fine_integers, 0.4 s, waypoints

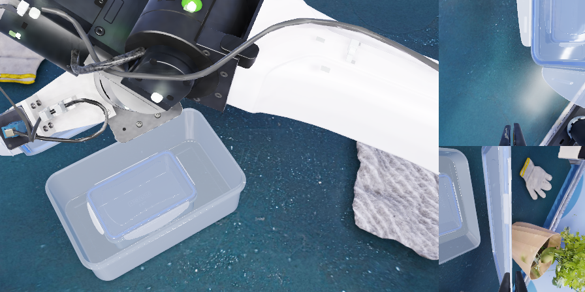R 212 108 281, 56 32 -77, 64 42 64, 1. L 204 309 182, 17 -29 -94, -86 -52 1, 0. Camera -129 -3 731, 50 1 -86, 2 -100 0
21183,10835,28066,12792,23293,8241,146,20360,30927,18222,25554,-14414,4401,0

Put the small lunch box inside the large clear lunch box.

21271,11125,27959,12820,23373,8290,0,20360,30927,18222,25554,-14414,4401,0
